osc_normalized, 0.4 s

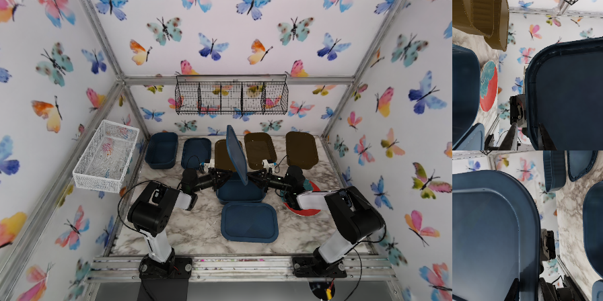R 322 -37 192, 30 95 -4, -11 0 -99, 19. L 339 47 182, 34 -94 0, 6 2 100, 20. Camera -122 67 906, 64 0 -77, -1 -100 0

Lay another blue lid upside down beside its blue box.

[-0.004, 0.019, -0.048, 0.018, 0.031, 0.013, 1.00, 0.000, -0.032, 0.003, -0.039, 0.001, 0.003, 0.56]
